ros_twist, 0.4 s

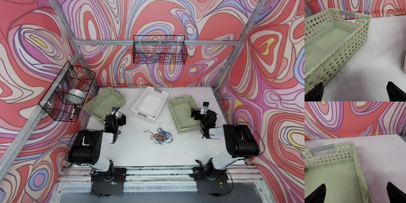R 414 -304 106, 96 4 -29, 2 -100 -8, 90. L 380 308 75, 90 9 -42, 6 -99 -10, 90. Camera -130 50 879, 63 -1 -78, -1 -100 0

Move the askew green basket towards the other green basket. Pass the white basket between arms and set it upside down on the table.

right_twist: {linear: {x: -0.023, y: 0.006, z: 0.024}, angular: {x: 0.19, y: 0.29, z: -0.29}}
right_gripper: {position: 0.075}
left_twist: {linear: {x: 0.044, y: -0.042, z: 0.068}, angular: {x: -0.01, y: 0.19, z: -0.14}}
left_gripper: {position: 0.076}
